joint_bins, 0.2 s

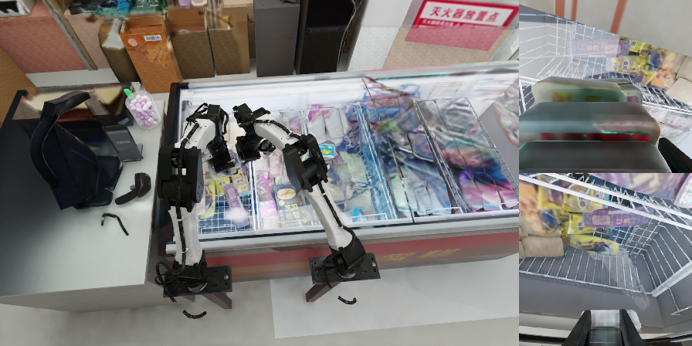R joints 29 147 126 -62 -20 104, 427 70 6, -6 35 -94, -96 -27 -3, 26. L joints -11 120 91 -57 5 -117, 405 136 46, 6 -11 -99, 96 27 3, 91. Camera -165 35 956, 49 -3 -87, -8 -100 -2

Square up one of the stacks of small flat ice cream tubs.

128 128 128 128 128 128 72 128 128 128 124 130 128 249
